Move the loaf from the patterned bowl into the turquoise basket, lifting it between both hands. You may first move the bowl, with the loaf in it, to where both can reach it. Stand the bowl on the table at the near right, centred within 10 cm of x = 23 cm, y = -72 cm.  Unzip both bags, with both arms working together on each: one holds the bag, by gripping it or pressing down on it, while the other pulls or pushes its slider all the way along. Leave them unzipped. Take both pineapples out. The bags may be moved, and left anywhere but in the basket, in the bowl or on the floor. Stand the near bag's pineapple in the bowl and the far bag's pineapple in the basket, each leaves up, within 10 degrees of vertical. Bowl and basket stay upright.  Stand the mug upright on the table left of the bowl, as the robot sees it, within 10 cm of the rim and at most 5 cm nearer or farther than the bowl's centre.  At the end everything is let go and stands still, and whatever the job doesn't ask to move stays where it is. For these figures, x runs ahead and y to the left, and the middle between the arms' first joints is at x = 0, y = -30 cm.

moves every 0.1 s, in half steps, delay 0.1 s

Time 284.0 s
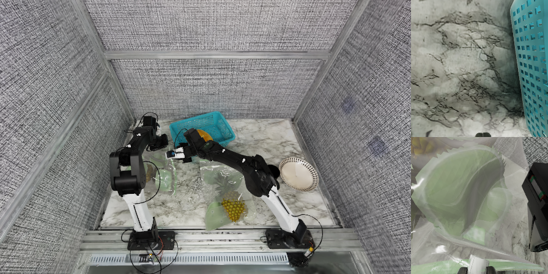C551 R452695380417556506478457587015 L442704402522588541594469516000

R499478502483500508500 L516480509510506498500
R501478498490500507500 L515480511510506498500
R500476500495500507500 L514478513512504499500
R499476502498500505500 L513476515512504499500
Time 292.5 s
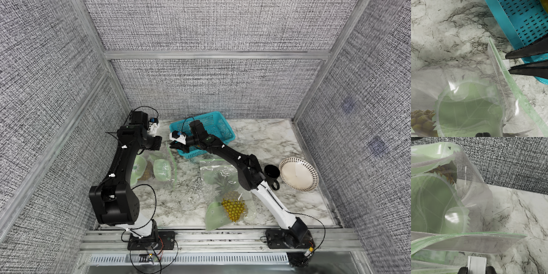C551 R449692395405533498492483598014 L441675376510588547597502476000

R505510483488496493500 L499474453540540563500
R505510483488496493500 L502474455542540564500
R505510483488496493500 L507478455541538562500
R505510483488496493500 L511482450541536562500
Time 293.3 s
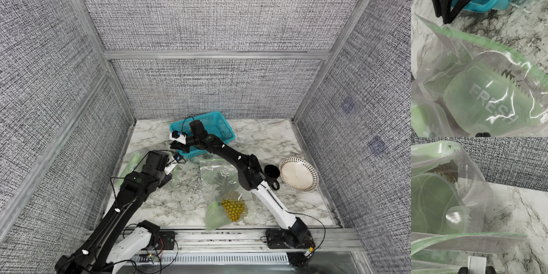C551 R449692394406534498492485599014 L452676346497572569555559440000

R501508487493496497500 L505508454534514546500
R501508487493498497500 L499512458532508541500
R501508487493496497500 L492520468530498531500
R501510487493496497500 L490524474529494524500
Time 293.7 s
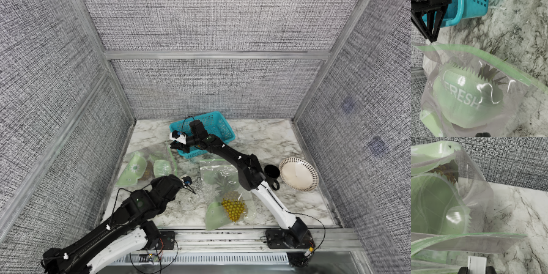C551 R449692394406534498492485599014 L457681335497564576526574438000

R501510487493496497500 L486530483528490515500
R501510487493498497500 L486532487527488508500
R501510487493496497500 L489536491525488502500
R501510487493496497500 L495538491524490500500
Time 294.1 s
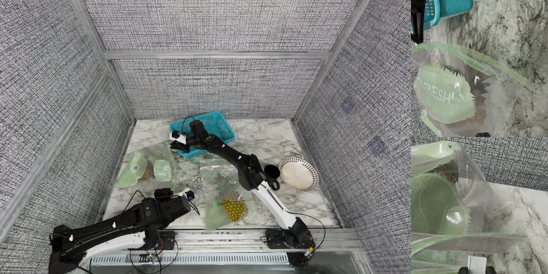C551 R449692394406534498492485599014 L456690329494560580515579441000

R501510487493498497500 L497520501521488496500
R501510487493498497500 L499502508521486492500
R501510487493496497500 L500486515518486488500
R501510487493496497500 L502484516518490488500
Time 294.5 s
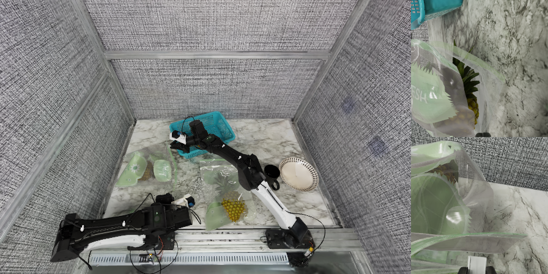C551 R449692394406534498492485599014 L456694328492558581514581443000

R501510487493498497500 L502486514517492492500
R501510487493498497500 L502486514517492492500
R501510487493496497500 L502486514517492492500
R501510487493496497500 L502486514516494494500
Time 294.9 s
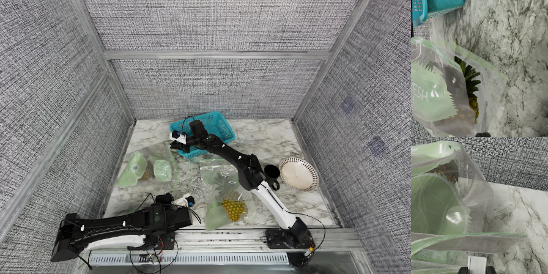C551 R449692394406534498492485599014 L456694328492558581515581444000

R501510487493496497500 L502488514516494494500
R501510487493498497500 L503488512514494493500
R501510487493496497500 L503488512514494493500
R500510489493498497500 L503488512514494493500
R500510489493498497500 L503488512514494493500
R500508489495498498500 L503488512514494493500
R500508489495498498500 L503488512513494495500
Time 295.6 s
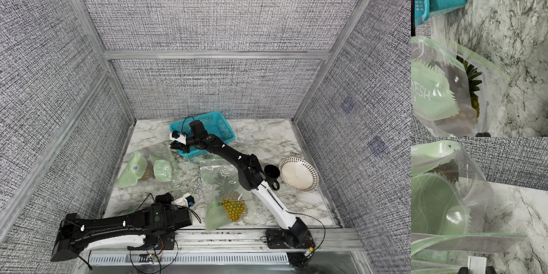C551 R449692394406534498492485599014 L456694328491556582516582446000

R500510489495498498500 L502492510511496496500
R500508489495498498500 L504494506506498496500
R500508489495496498500 L503496503
R500508489495498498500 L503498503
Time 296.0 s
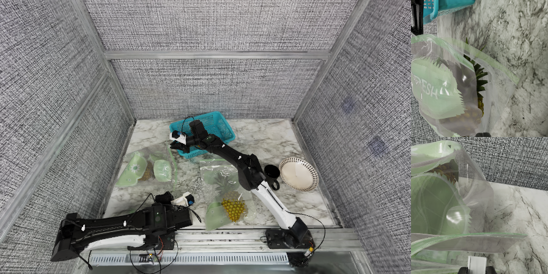C551 R449692394406534498492485599014 L456693329491553584517584448000

R500508489495498498500 L503498503
R500508489495498498500 L503498503
R500508489495498498500 L503498503
R500508489495498498500 L503498503
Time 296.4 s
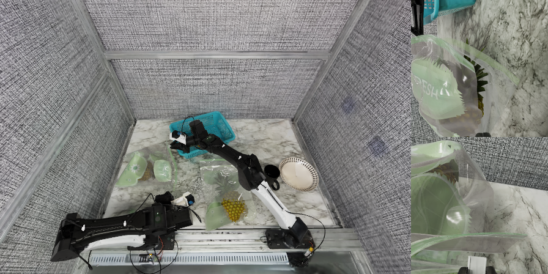C551 R450692394406535498492485599014 L456693329491553584518584449000

R500510489495498498500 L501498503
R500508489495498498500
R500510489495498498500
R500510489495498498500
R500510489495498498500
R500508489495498498500 L502510514506496501490
R500508489495498498500 L504522526512494503500
R500508491495498498500 L506532536514494504500
R500508491495498498500 L513532539516496503500
R500508491495498498500 L519526541518496499500
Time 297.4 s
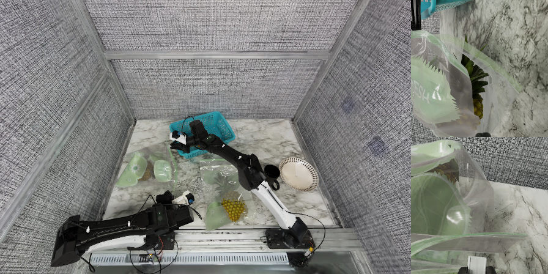C551 R450692394406535498492486599014 L454698333485549586518587454000

R500508491495498498500 L523524543518498499500
R500508491495498498500 L521516546516498498500
R500506491 L520508548514500498500
R499506493 L521498551511502494500
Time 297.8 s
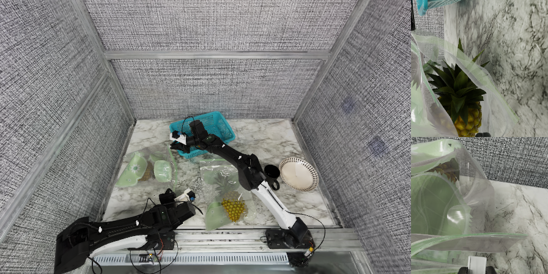C551 R450693394407535497492487599014 L454704338481543588517590460000

R499504493 L521492551509506495500
R498502495 L525484548507508494500
R498502495 L529478543506510496500
R498502495 L533466539509512495500
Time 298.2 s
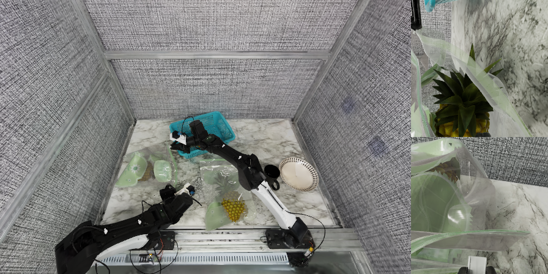C551 R450693393407536497492487599014 L453703345478538590518592465000

R498502495 L532456536510512498500
R498502495 L530442537512512497500
R498502495 L528430541514512498500
R498502495 L527416547515512496500
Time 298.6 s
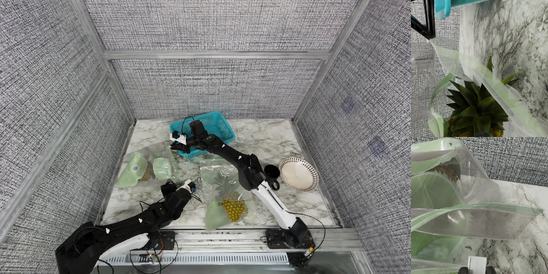C551 R450693393407536497492488599014 L453699349478535591514594467000

R498502495 L528402552518514493500
R498502495 L524398554518516495500
R498502495 L519398556518518495500
R498502495 L514394558515522496500
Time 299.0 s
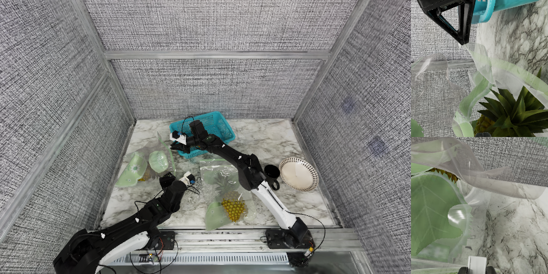C551 R450693393407536497492488599014 L452687355478529593513595473000

L510390561515524496500
L505390563511526496500
L502392564509530495500
L496400564503532497500
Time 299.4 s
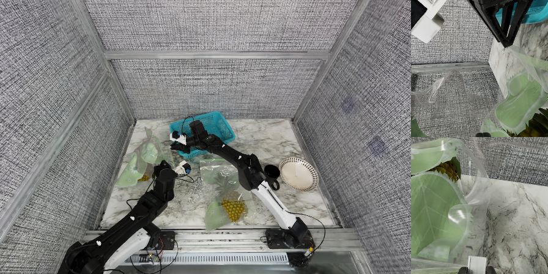C551 R450693393407536496492488599014 L447673364480525595514596477000

L493412560496534498500
L488426556490536498500
L483436554486536498500
L477450547481538498500
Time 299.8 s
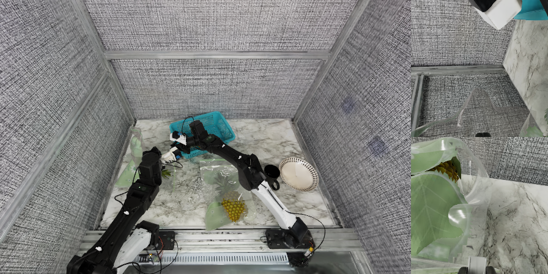C551 R450694393407536496491488599014 L438661372484528595515595474000

L477456542479538497500
L480462535480538496500
L482464531482536496500
L496478520476536496500
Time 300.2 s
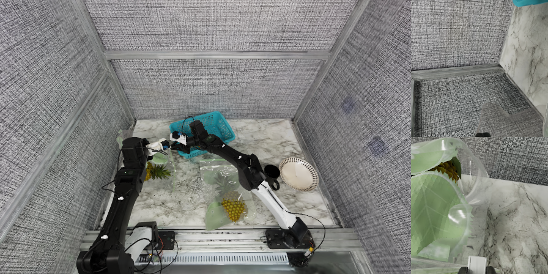C551 R450694393407536496491488599014 L427656378490539591514591462000

L505484513471536496500
L537498495457538494500
L559510480446540494500
L571530464436540491500
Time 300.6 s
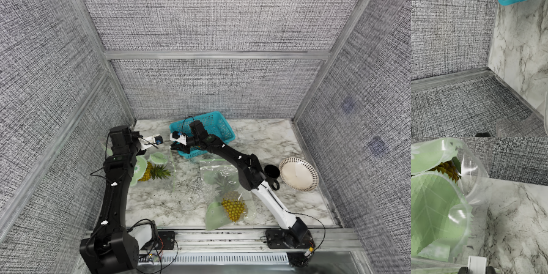C551 R450694393407536496491488599014 L426654380499556583511582444000

L572546451428538490500
L560568439422536489516
L546576431422536489516
L528586421420536489530
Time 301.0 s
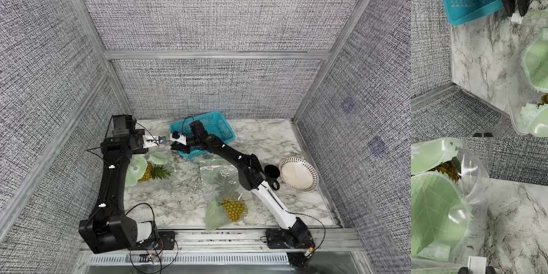C551 R450694393407536496491488599014 L431662374509581557504557418015

L518588416422536488518
L508588414423534486527
L500584415426532485518
L507550440448526484510
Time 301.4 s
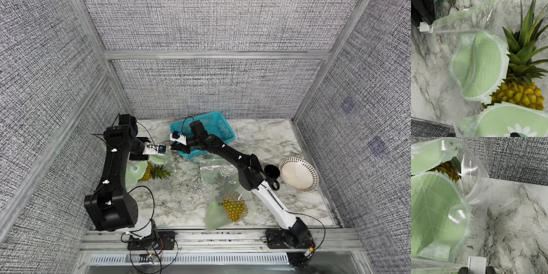C551 R450693393407536496491489599014 L430677363515597519493520402050

L513520462471518487500
L515496480490512489500
L516488489498508490500
L516488494499506488500
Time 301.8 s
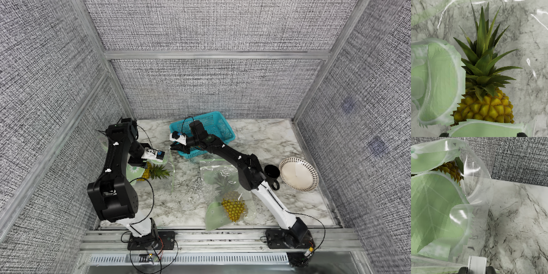C551 R450693393407536496491489599014 L430681359518598506488508401051

L515488496500506489500
L515488496500504489500
L514488498500504489500
L514488498500504489500
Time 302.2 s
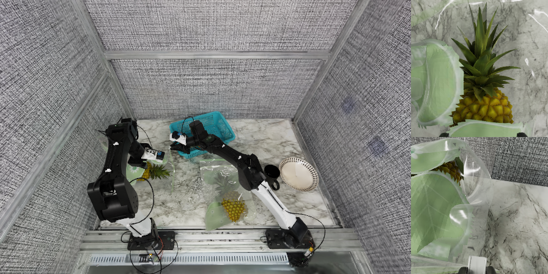C551 R450693393407536496491489599014 L430681359518598506487508401051

L514488498500504489500
L514488498500504489500
L514488498500504489500
L514488498500504489500
L514490498500504489500
L512494499500502491500
L509498500499502493500
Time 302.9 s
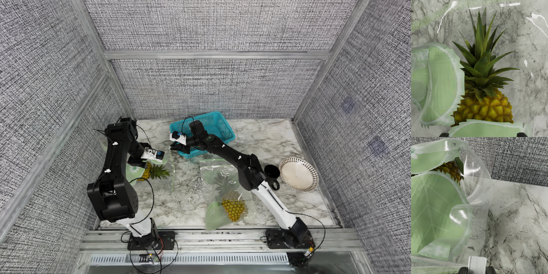C551 R450693393407536496491489599014 L431680358520598506486509401051

L506498501
L506500501
L506502501
L505502502
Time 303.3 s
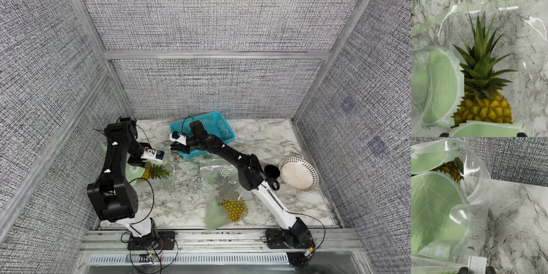C551 R450693393407536496491488599014 L431679358521598506485509401051

L505502502
L505502502
L505502502
L505502502
L504502502
L502502501
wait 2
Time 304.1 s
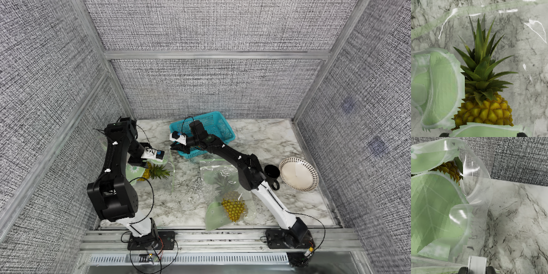C551 R450693393407536496491488599014 L432679359522597505485509401051

hold
L503524493515494500500
L506548485531490499500
L509566480545486498495
L506556496557482499495
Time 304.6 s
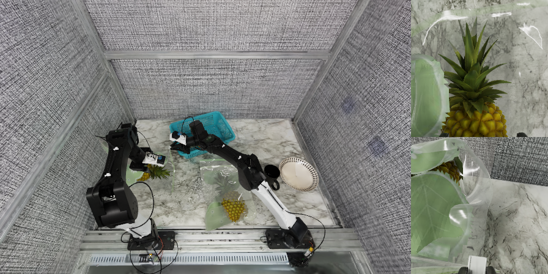C551 R450693393407536496491488599014 L434687352524597510487514402049

L503552528559482500495
L501556542551484498500
L503554558542486499500
L502548564535488500500
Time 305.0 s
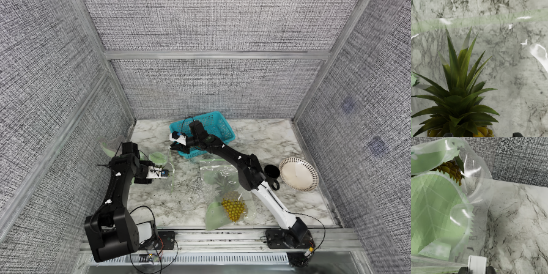C551 R450693393407536496491488599014 L435698351524592530493533406045

L501526557528490501500
L503520554523492502500
L507522544517494501500
L507528534511496500500
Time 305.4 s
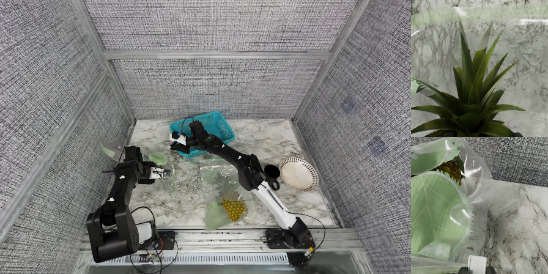C551 R450693393407536496491488599014 L435703357523589539496541409045

L505526528508496501500
L504522526508496501500
L506520522508496501500
L505520519508496501500
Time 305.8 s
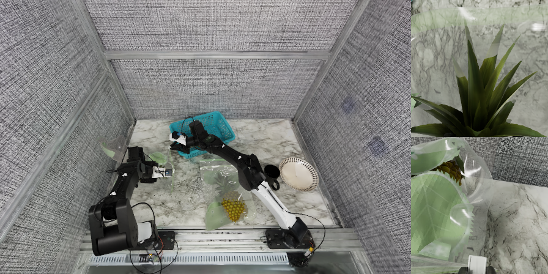C551 R450693393407536496491488599014 L436706360523589540496542409045

L503518517505496502500
L502518516505496502500
L502516516505496502500
L501514512505494502491
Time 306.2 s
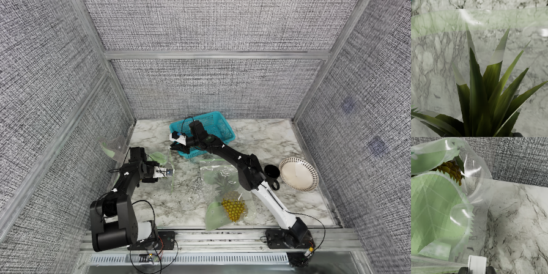C551 R450693393407536496491488599014 L437708361524588540496542410045

L500510509505496502491
L499508506505496502495
L499506506503496503500
L500506504503496503500
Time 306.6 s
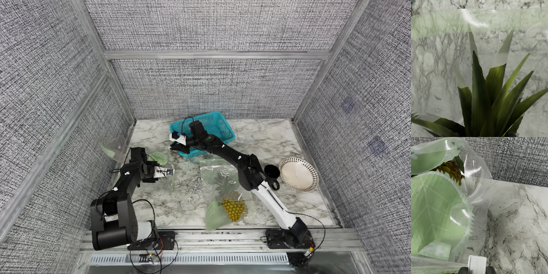C551 R450693393407536496491488599014 L437709362524588541496543410036

L498506504503496503500
L498506504503496503488
L498506504503496503488
L498506504503496503493
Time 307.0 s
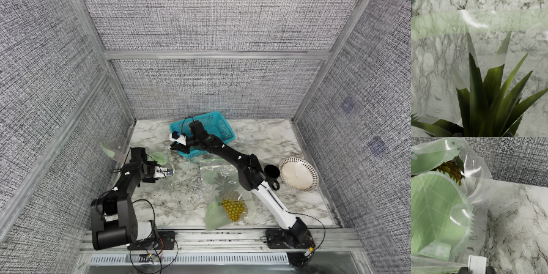C551 R450693393407536496491488599014 L437709362524588541496543410028

L498506504503496503500
L498506504504496502500
L498504504
L499502502502496501484
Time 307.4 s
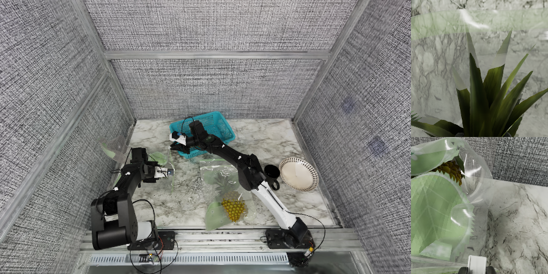C551 R450693393407536496491488599014 L437710362523588542497544410028

hold
hold
hold
hold
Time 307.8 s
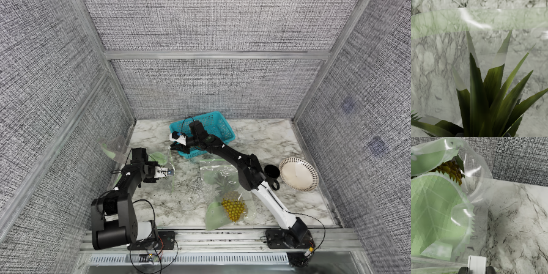C551 R450693393407536496491488599014 L437710362522588543497544410028

hold
hold
hold
hold
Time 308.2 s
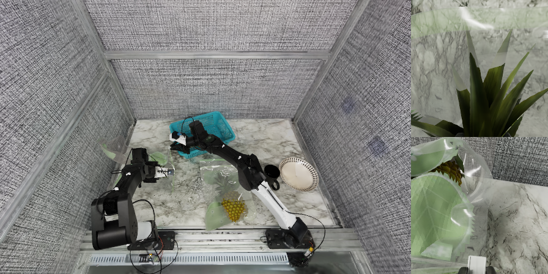C551 R450693393407536496491488599014 L437710363522588543498544410028

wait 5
L513484490499500488490
L527470484497502477490
L546460479496502470490
L563454482497502468490
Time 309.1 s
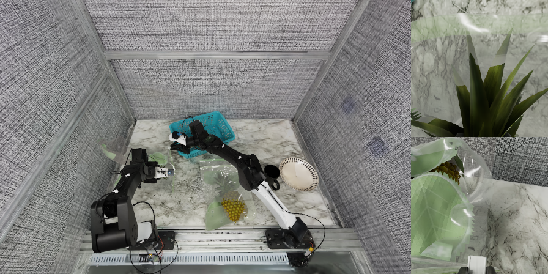C551 R450693392407536496491488599014 L439708360526587542500544410028

L572452486497502468490
L577450488497502468490
L577442490499502469490
L574434491499500467490
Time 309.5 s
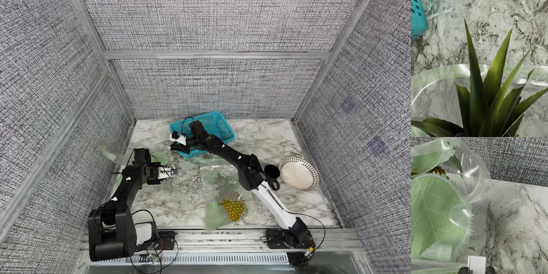C551 R450693392407536495491489599014 L448703357535585540505541409028

L572420490500500465490
L568412491501500463490
R501500503502500501514 L559398491501500459490
R501500503502500501505 L554388491500502456490
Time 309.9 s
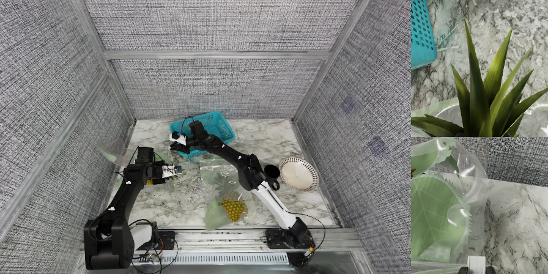C551 R450693392407535495491489599019 L458694354546580539512538408028

R507494503502500501518 L547378492501500452490
R515488505502500501513 L543374493504498451490
R546464509502500501510 L537380495508488453490
R572438514 L530384502513480456490
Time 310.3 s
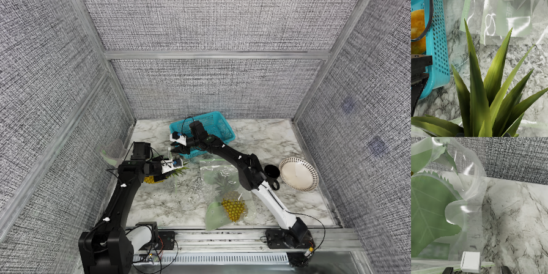C551 R451694392407537495491491599036 L463679352559569541522534409028

R601418518503508503500 L524388511519470458490
R615410518505512504500 L520388520522464460490
R629420511502524505500 L516388529526460461490
R633432511502532505500 L515396531527458464490
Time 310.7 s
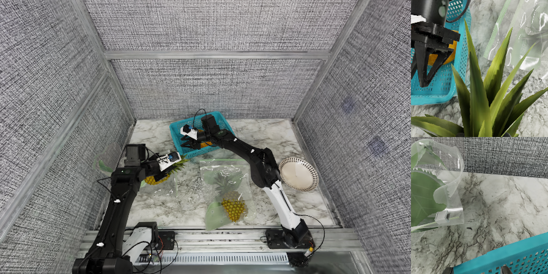C551 R470681395407537503499491600036 L466665351562555556544534417028

R641446512498540504500 L509406539525456467490
R644446525499548502500 L505408548527452468490
R647448528499552502500 L500412559527450468490
R650450527497554501500 L499414567530446467490
